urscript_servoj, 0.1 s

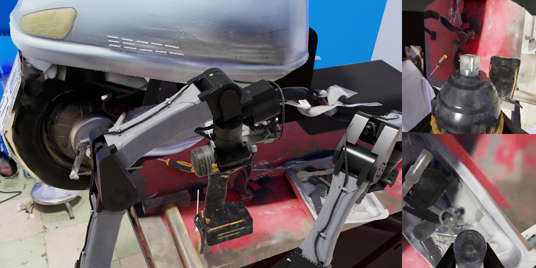R joints -45 125 104 -66 -17 -10, 346 -500 63, 26 18 -95, -53 -80 -30, 32. L joints -70 107 129 -97 -27 9, 196 -84 298, 51 -6 -86, -84 -27 -48, 66. Camera -580 11 884, 83 -4 -56, -5 -100 0
servoj([-0.7819, 2.1804, 1.8239, -1.1481, -0.3037, -0.1811]) # right
rq_move(168) # right
servoj([-1.2195, 1.8617, 2.2547, -1.6892, -0.4635, 0.1523]) # left
rq_move(73) # left

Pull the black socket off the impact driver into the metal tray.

servoj([-0.7721, 2.2072, 1.8134, -1.1796, -0.2493, -0.1976]) # right
rq_move(255) # right
servoj([-1.2183, 1.8434, 2.2738, -1.5347, -0.5347, 0.1531]) # left
rq_move(186) # left
